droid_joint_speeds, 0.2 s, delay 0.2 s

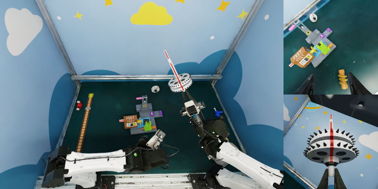R joints 43 55 34 51 12 -41, 282 -124 431, 80 37 47, 11 -86 50, 11. L joints -82 77 58 -41 -45 -26, 158 16 196, 74 -26 -62, -53 -78 -32, 59. Camera -112 78 906, 63 -3 -78, -2 -100 2

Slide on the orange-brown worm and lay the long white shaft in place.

[0.00, 0.00, 0.00, 0.00, 0.00, 0.00, 1.00, 0.03, 0.07, -0.18, 0.14, 0.21, -0.21, 0.34]
